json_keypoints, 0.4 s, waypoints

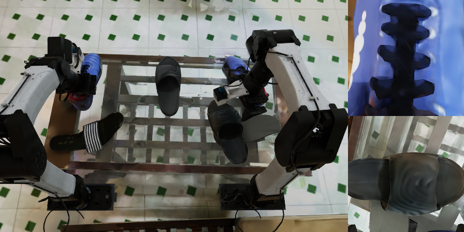R 268 -220 140, -29 21 -94, 93 30 -22, 94. L 360 296 70, 24 1 -97, -2 -100 -2, 81. Camera -7 -10 850, 32 -1 -95, 0 -100 1
{"right": {"points": [302.1, -244.4, 252.3, 214.8, -237.0, 152.5, 320.4, -202.3, 127.7]}, "left": {"points": [331.0, 294.8, 186.8, 358.9, 245.7, 69.4, 361.3, 346.9, 71.3]}}

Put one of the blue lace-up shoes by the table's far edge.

{"right": {"points": [302.1, -244.6, 252.3, 214.5, -237.1, 152.6, 320.7, -202.2, 127.7]}, "left": {"points": [334.2, 295.3, 188.4, 364.9, 266.0, 72.0, 366.3, 327.6, 73.1]}}
